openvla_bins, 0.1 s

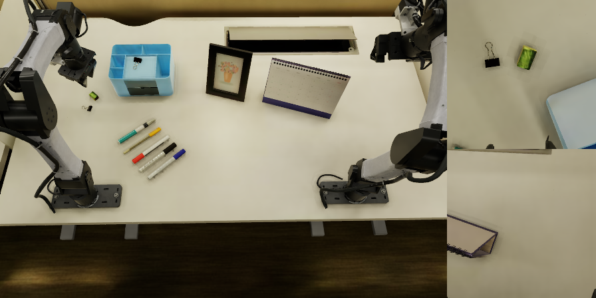R 436 -244 865, -1 -4 100, 100 -4 1, 92. L -417 -212 1017, -7 35 93, 34 -87 35, 32. Camera 972, 1 -42 -91

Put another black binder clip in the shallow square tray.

128 128 128 128 128 128 255 128 130 131 128 128 127 86
